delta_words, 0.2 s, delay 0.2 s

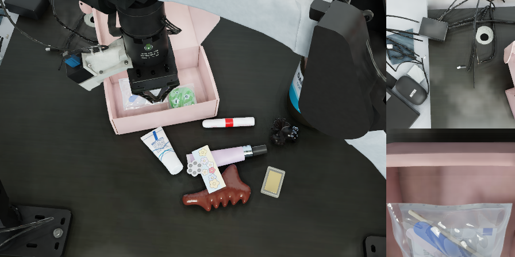R -64 500 336, 0 100 -1, -23 1 97, 47. L -298 258 400, 5 89 46, 100 -1 -9, 92. Camera 556, 0 89 46, 100 0 0

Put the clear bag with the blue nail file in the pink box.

R right 4 down 28 away 6 cw 1 tipright 1 close 44 L right 0 tipaway 0
